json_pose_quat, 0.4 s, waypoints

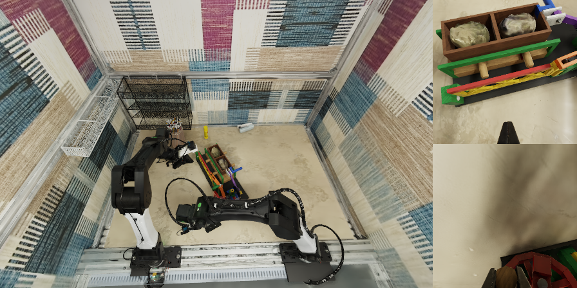R 144 79 65, 33 -11 -94, 87 43 25, 19. L 390 176 131, 13 -69 -71, -98 -18 0, 0. Camera -111 61 889, 62 -2 -78, -3 -100 0
{"right": {"position": [0.144, 0.079, 0.065], "rotation": [0.168, 0.533, 0.828, 0.044], "gripper": 0.019}, "left": {"position": [0.390, 0.176, 0.131], "rotation": [0.244, 0.711, -0.591, 0.293], "gripper": 0.000}}

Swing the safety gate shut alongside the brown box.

{"right": {"position": [0.158, 0.085, 0.036], "rotation": [0.173, 0.541, 0.822, 0.044], "gripper": 0.016}, "left": {"rotation": [0.242, 0.708, -0.597, 0.289]}}
